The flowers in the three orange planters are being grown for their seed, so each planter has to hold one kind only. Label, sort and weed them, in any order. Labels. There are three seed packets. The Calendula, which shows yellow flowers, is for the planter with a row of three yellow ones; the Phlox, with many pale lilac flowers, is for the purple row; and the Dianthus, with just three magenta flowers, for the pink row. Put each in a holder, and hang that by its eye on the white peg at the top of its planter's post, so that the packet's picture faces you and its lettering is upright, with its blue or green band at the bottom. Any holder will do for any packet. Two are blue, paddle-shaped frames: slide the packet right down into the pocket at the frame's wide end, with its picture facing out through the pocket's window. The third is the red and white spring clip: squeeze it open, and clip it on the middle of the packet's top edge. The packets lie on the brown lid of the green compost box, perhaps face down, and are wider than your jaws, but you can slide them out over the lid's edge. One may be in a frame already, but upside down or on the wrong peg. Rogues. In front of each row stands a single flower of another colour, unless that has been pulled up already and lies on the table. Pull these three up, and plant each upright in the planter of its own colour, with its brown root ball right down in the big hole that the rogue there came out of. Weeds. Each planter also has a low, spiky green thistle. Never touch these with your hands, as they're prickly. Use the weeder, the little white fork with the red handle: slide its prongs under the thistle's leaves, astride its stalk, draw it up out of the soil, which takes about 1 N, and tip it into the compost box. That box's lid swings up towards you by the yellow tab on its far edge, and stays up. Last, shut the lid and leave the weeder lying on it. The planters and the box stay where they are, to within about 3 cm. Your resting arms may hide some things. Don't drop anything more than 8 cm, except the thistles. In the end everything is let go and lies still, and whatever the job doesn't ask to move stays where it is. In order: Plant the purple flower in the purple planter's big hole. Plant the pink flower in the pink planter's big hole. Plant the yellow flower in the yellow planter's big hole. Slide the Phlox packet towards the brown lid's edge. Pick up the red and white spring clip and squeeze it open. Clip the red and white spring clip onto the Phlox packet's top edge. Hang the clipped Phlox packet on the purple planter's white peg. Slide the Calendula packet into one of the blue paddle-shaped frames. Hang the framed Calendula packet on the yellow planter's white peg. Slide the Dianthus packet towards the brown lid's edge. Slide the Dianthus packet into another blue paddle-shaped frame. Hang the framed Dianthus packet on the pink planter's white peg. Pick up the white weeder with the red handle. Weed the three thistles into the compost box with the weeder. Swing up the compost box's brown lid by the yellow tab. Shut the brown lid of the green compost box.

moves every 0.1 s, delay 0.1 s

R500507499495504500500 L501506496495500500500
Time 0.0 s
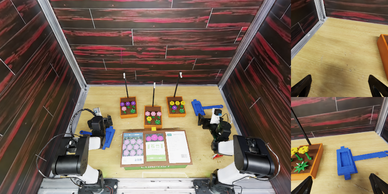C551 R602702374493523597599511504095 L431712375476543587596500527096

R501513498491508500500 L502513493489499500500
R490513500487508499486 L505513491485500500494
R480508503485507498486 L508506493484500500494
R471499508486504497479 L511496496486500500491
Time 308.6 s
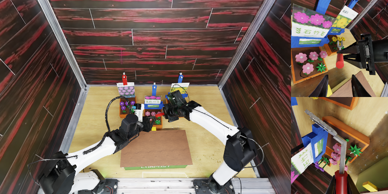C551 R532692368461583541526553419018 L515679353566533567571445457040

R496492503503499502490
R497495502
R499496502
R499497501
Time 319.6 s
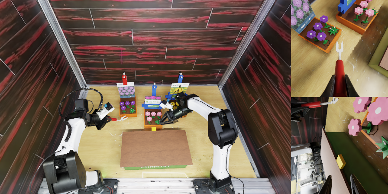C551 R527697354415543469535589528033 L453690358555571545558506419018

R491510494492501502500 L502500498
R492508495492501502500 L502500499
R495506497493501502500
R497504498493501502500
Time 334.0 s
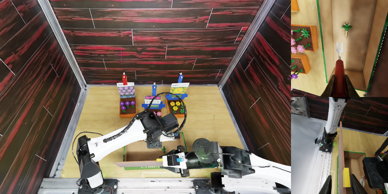C551 R519653288412548506495478597033 L515679321506597522503522402018

hold
L505497500499497493490
L510493500500493486490
L508487500500490481490
L505481500500489477490
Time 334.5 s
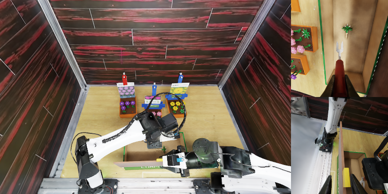C551 R519653288412548506495478597033 L516679321512597523509522403018

L500477500500489476490
L496476502500488475490
L491475506501489475490
L489474509501490475490
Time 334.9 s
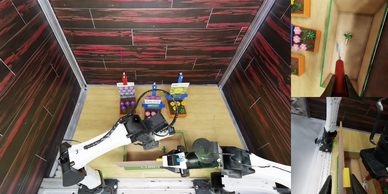C551 R519653288412548506495478597033 L513673320528593526522520404018

L490474519504491476490
L492474526507491476490
L498480533508489477490
L502484535507488478490
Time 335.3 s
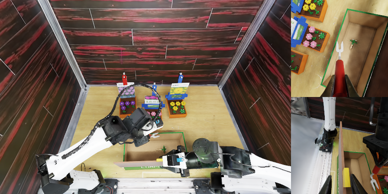C551 R519653288412548506495478597033 L505667325544583535539518410018

L505487536505486478490
L506489535504485477490
L506491533503484476490
L507492531503484475490
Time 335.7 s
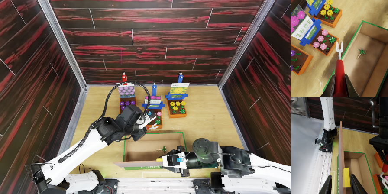C551 R519653288412548506495478597033 L504668333549575544554513417018

L507495529503486477490
L506500527504488479490
L504506521504492484490
L503510517505495488490
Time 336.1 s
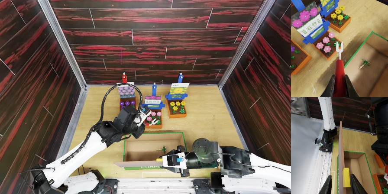C551 R519653288412548506495478597033 L503674340552568552569502427018

L504509513505498491490
L504508511505499493490
L504510508505500494490
L503511507504500495490
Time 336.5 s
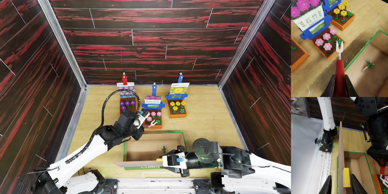C551 R519653288412548506495478597033 L502683341552567553570501429018

L502510506503500496490
L503502507504500495490
L504500508504500495490
L503500508503500496490
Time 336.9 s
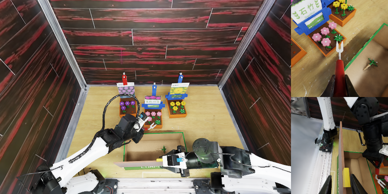C551 R519653288412548506495478597033 L501689340552568552570501429018

L503499507503500496490
L503500507503500496490
L503502506502501496490
L503502506502501497490
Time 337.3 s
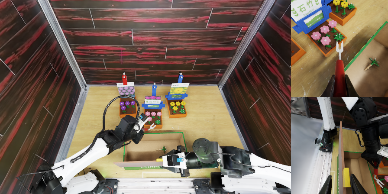C551 R519653288412548506495478597033 L501691340552568552571501429018

L503501506502501497490
L504499506503501497490
L504498506502501497490
L504496506503501497490
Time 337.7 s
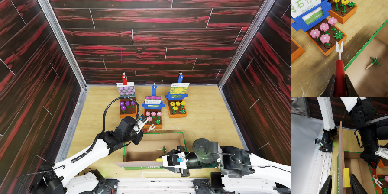C551 R519653288412548506495478597033 L501693340552568552571500429018

L505495507503501497490
L504495507503501497490
L504495506502501497490
L503497505
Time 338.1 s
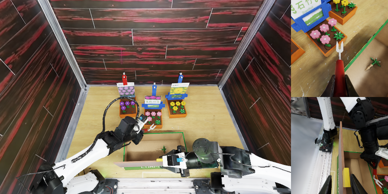C551 R519653288412548506495478597033 L501692341553567553571500429018

L503499503
L502499502
hold
hold
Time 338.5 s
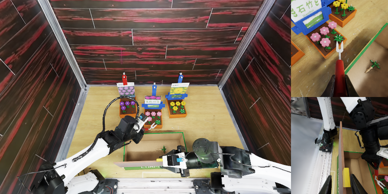C551 R519653288412548506495478597033 L502692342554565553570499429018

hold
hold
L501507503498499502490
L502513506496499504490
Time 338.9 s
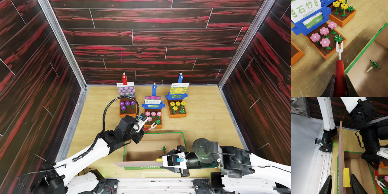C551 R519653288412548506495478597033 L502692342554565553570500428018

L502516507495498504490
L503510508497498503490
L503499508
L502495507
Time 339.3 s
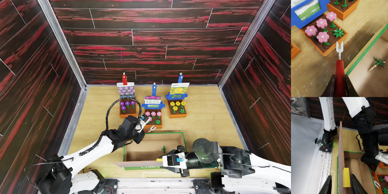C551 R519653288412548506495478597033 L503698343551571549570499429018

L505495509
L508495511499499501490
L511495514
L511495514
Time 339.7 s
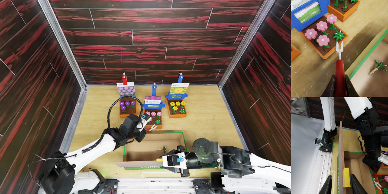C551 R519653288412548506495478597033 L504698345551571549570499429018

L511496513
L511496513499499501490
L511496513
L512497513
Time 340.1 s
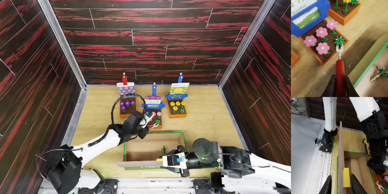C551 R519653288412548506495478597033 L509698350550571549570499429018

L509497509
L507497507
L504497503
L502497502
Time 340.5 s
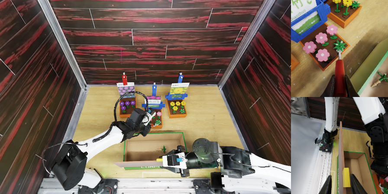C551 R519653288412548506495478597033 L511698352550572549570499429018

L501493500
L501489499501500499490
L499481498503500498490
L498474496505500496490
L496467494506499495490
L495464493507499494490
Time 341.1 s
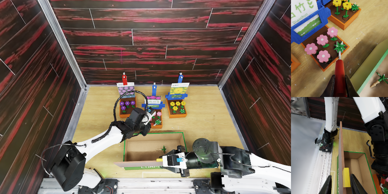C551 R519653288412548506495478597033 L511695352551570550570499429018

L495467493507500494490
L494472492506500495490
L495476493507500493490
L495477494509500492490
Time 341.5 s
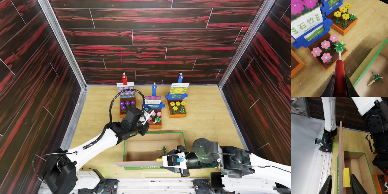C551 R519653288412548506495478597033 L509687351555564554570500429018

L494483494509500491490
L495485495509500491490
L497486498507500493490
L500485500506500494490
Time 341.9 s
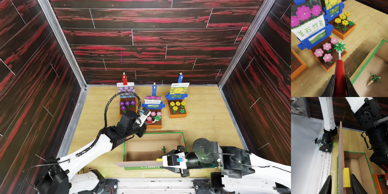C551 R519653288412548506495478597033 L507684348559557558570500429018

L502486502504500496490
L501490501503500497490
L500492500502500497490
L500492500502500497490
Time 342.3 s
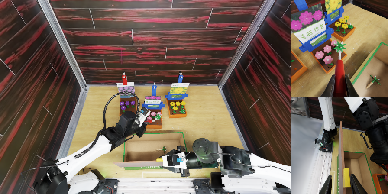C551 R519653288412548506495478597033 L507683348560554559570500429018

L500493500
L500495500
L500498500
hold
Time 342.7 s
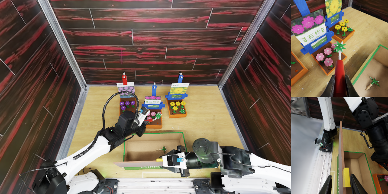C551 R519653288412548506495478597033 L507681349561551560570500428018

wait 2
L499503491498507504490
L497506482496513507490
L492502474496520509490
L488495468496525509490
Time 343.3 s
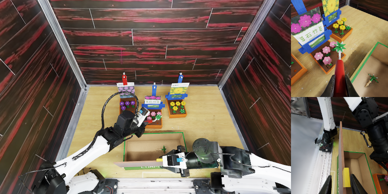C551 R519653288412548506495478597033 L506682346564555554564500423018

L482480464499528506490
L479469459501531503490
L476467452501532501490
L476471447500533499490
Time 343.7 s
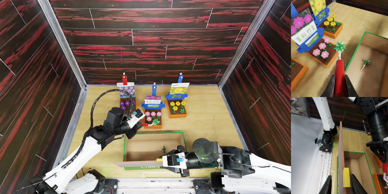C551 R519653288412548506495478597033 L498675340571556542549504413018

L480481447498532499490
L483488449497530499490
L486495454496527498490
L487497460496523497490
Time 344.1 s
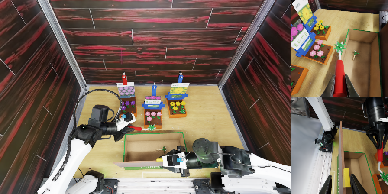C551 R519653288412548506495478597033 L488667329580554525525507404018

L490500467495519497490
L493500472494517496490
L495499476495513496490
L496498480495511495490
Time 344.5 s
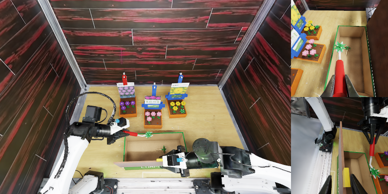C551 R519653288412548506495478597033 L484669325583555514513506401018

L496499485495506498490
L496501491494503501490
L498503497494499508490
L498505503494495515490
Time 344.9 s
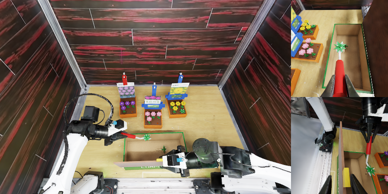C551 R519653288412548506495478597033 L482670324582556513511506401018

L501506503495494521490
L505507502496494524490
L506508501497494526490
L506509501497493528490
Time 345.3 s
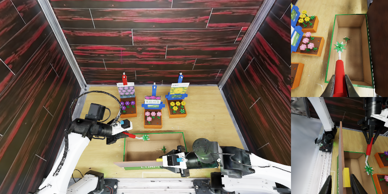C551 R519653288412548506495478597033 L484670324571569514510510401018

L506510500498493529490
L506511499499494529490
L506513497500494530490
L505514496500495530490
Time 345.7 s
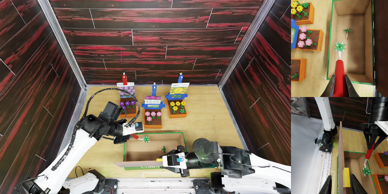C551 R519653288412548506495478597033 L490672324552584517507515401018

L510513494500498528490
L511512494501499525490
L511510493501501522490
L504508494500499517490
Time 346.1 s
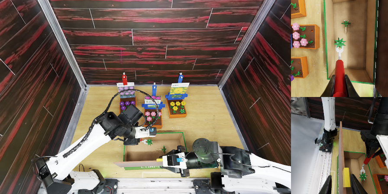C551 R519653288412548506495478597033 L499675322530594518499519402018

L501507495500499514490
L500507494500499513490
L501507493499501513490
L501507494499501512490
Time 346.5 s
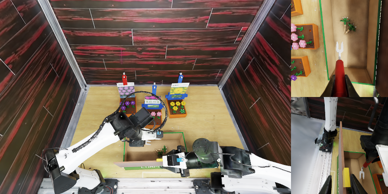C551 R519653288412548506495478597033 L502676321524595520497521402018

L500506494499501512490
L499505494499501511490
L500505493499501511490
L499506493498501511490
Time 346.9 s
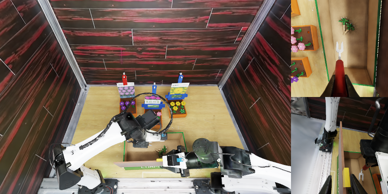C551 R519653288412548506495478597033 L505678321519596520493521403018

L496505494498500510490
L494504495498500509490
L492502495499500508490
L492502494499500507490
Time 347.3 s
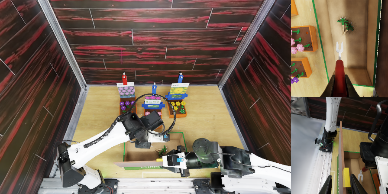C551 R519653288412548506495478597033 L506678320516597520492521403018

L492502494498500507490
L492502494498500507490
L493502495498500506490
L494503496498500505490
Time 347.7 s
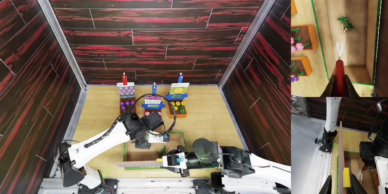C551 R519653288412548506495478597033 L505678320514597519492521402018

L495502498499500503490
L498501499
hold
hold
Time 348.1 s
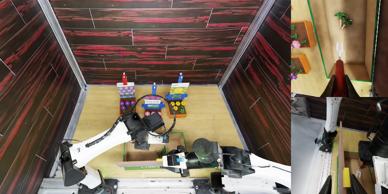C551 R519653288412548506495478597033 L504679319510598518491519402018

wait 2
L509495500498498493490
L517490500496495487490
L524480505496492481490
L529473510497490476490
L531468519499488474490
